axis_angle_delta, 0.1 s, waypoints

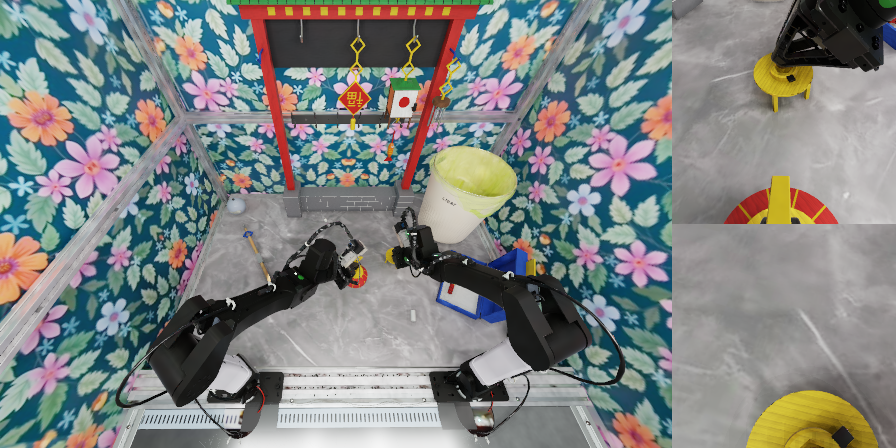R 398 -164 75, 62 21 -75, 33 -95 0, 17. L 307 -7 144, 44 -74 -50, -86 -51 0, 5. Camera -46 62 799, 62 0 -78, 0 -100 0

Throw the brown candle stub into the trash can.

right position: 0.0 0.0 1.1; rotation: 0.32 -0.94 0.06 1.4; gripper: 1.5
left position: 0.0 0.0 0.0; rotation: 0.06 0.06 -1.00 0.2; gripper: 0.0
